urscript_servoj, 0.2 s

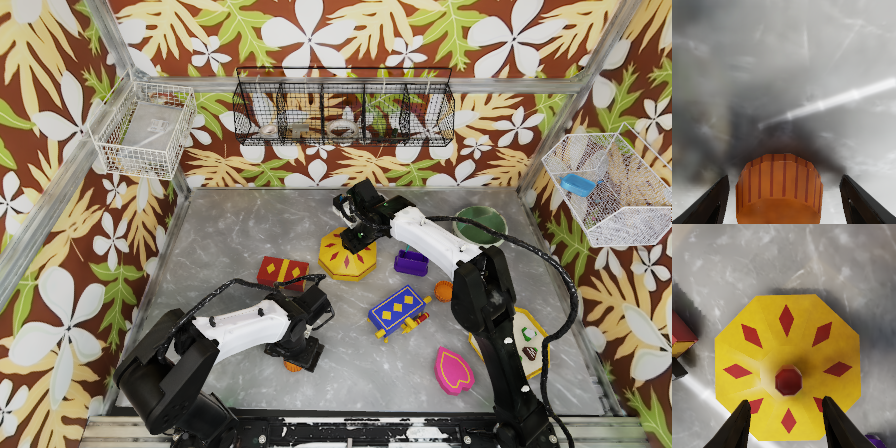R joints 33 132 118 -49 -3 -6, 457 15 97, 34 29 -89, 64 -77 -1, 49. L joints -41 88 43 -45 0 -20, 170 156 13, 0 0 -100, -36 -93 0, 78. Camera -117 59 888, 63 0 -78, 0 -100 0
servoj([0.5787, 2.2988, 2.0512, -0.8473, -0.0501, -0.1030]) # right
rq_move(119) # right
servoj([-0.7107, 1.5303, 0.7510, -0.7834, 0.0021, -0.3498]) # left
rq_move(39) # left

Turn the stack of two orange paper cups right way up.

servoj([0.5741, 2.2546, 2.0458, -0.8535, -0.0522, -0.1071]) # right
rq_move(116) # right
servoj([-0.7064, 1.5262, 0.7336, -0.7830, 0.0011, -0.3450]) # left
rq_move(54) # left
